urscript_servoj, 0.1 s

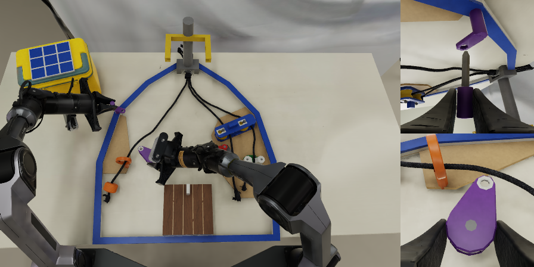R joints 42 120 -66 -74 -23 56, 302 111 53, 23 71 -66, 95 -32 -1, 42. L joints 14 120 -79 -60 60 -55, 454 247 113, 36 -68 -63, 93 32 18, 13. Camera 9 14 857, 42 -5 -90, -2 -100 5
servoj([0.7395, 2.1007, -1.1496, -1.2959, -0.3955, 0.9749]) # right
rq_move(148) # right
servoj([0.2489, 2.0949, -1.3735, -1.0462, 1.0421, -0.9643]) # left
rq_move(221) # left

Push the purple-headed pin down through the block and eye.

rq_move(255) # right
servoj([0.2415, 2.1056, -1.4156, -1.1010, 1.0447, -1.0940]) # left
rq_move(255) # left
